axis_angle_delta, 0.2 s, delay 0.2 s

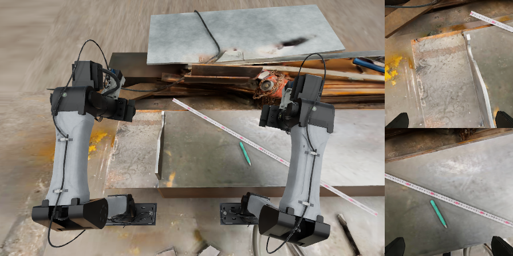R 259 -299 286, 47 -11 -88, -23 -97 0, 88. L 293 223 299, 48 -10 -87, -18 -98 1, 87. Camera -97 -7 871, 49 -1 -87, -1 -100 1

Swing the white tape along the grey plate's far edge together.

right position: -1.1 -2.6 -2.0; rotation: -0.04 -0.10 -0.99 15.7; gripper: 8.2
left position: 0.9 -5.7 -1.2; rotation: -0.08 -0.25 -0.97 14.3; gripper: 7.9
